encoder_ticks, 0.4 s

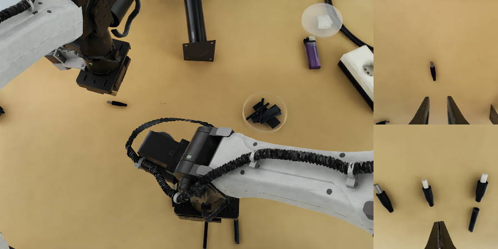R joints 64 106 68 -56 -4 69, 124 -29 33, -10 -3 -99, -8 -100 4, 3. L joints -23 117 92 -64 0 -97, 360 154 72, 2 -2 -100, 96 -28 3, 23. Camera 2 -3 711, 40 2 -92, 1 -100 -1
2777,3259,2824,1413,2001,2828,3,1782,3377,3096,1320,2053,945,23

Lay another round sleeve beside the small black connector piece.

2781,3270,2816,1442,1991,2781,0,1786,3394,3068,1341,2048,884,23
